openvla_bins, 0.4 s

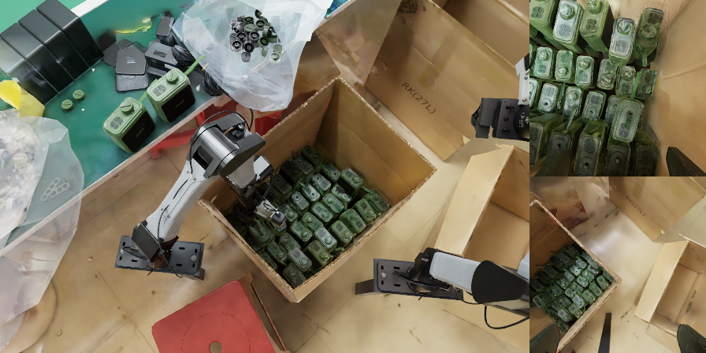R 443 -104 683, 8 -16 98, 99 9 -7, 92. L -3 127 1150, 35 57 74, -59 75 -30, 75. Camera 1487, 0 -34 -94

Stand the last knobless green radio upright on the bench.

128 128 128 128 128 128 255 120 146 160 126 132 148 209
